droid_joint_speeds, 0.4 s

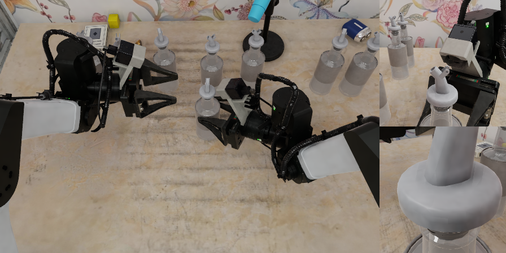R joints 25 119 51 56 -37 -8, 410 -3 89, 46 87 -18, 89 -46 0, 53. L joints -8 120 66 45 81 7, 411 72 167, -1 -100 -2, -100 0 2, 55. Camera -8 0 705, 52 5 -85, 3 -100 -4

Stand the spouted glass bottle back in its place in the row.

[-0.05, -0.28, -0.09, -0.04, 0.32, 0.06, 0.62, 0.00, 0.00, 0.00, 0.00, 0.00, -0.01, 0.39]
